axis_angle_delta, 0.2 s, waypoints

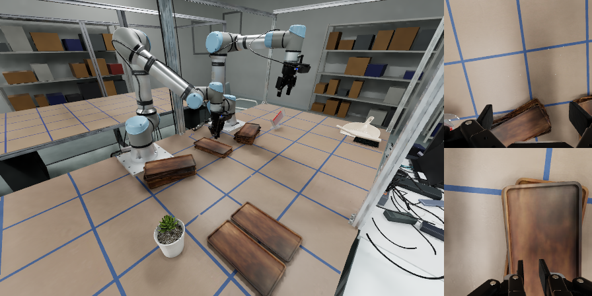R 222 19 93, 0 0 -100, 11 -99 0, 22. L 505 267 354, -6 -4 -100, -12 -99 5, 87. Camera 958 -691 592, -61 62 -50, 72 70 0

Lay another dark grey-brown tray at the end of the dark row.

right position: -0.4 1.3 -0.9; rotation: 0.01 0.00 1.00 0.9; gripper: 2.2
left position: 0.0 0.0 0.0; gripper: 8.8
